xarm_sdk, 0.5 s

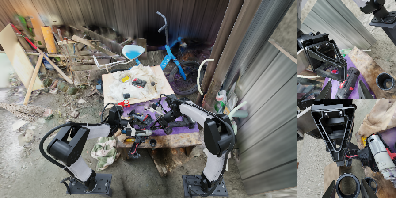R 266 -28 161, -31 81 -49, 73 -13 -68, 35. L 258 23 164, -15 -98 -12, -65 19 -73, 37. Camera -120 -12 852, 66 2 -75, 2 -100 -1
right.set_servo_cartesian([265.6, -27.5, 160.6, -125.9, -33.4, 42.8])
right.set_gripper_position(321)
left.set_servo_cartesian([257.8, 23.3, 164.5, -99.3, -42.0, 177.6])
left.set_gripper_position(345)

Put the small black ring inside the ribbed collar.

right.set_servo_cartesian([265.6, -27.6, 160.5, -125.9, -33.3, 42.8])
right.set_gripper_position(274)
left.set_servo_cartesian([257.6, -4.9, 159.5, -99.7, -42.7, 178.4])
left.set_gripper_position(339)
